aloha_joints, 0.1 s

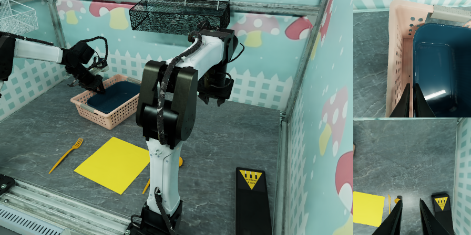R joints -6 97 96 -67 -6 -6, 390 -329 212, 39 7 -92, 3 -100 -6, 32. L joints -9 124 96 -32 10 0, 522 199 68, 47 -24 -85, -22 -96 14, 11. Camera -298 -460 656, 76 28 -59, 35 -94 0
[-0.156, 2.156, 1.668, -0.550, 0.171, -0.003, 0.12, -0.104, 1.687, 1.673, -1.163, -0.110, -0.105, 0.35]

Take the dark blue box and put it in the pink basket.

[-0.157, 2.127, 1.743, -0.654, 0.164, 0.000, 0.12, -0.104, 1.687, 1.673, -1.163, -0.110, -0.105, 0.35]
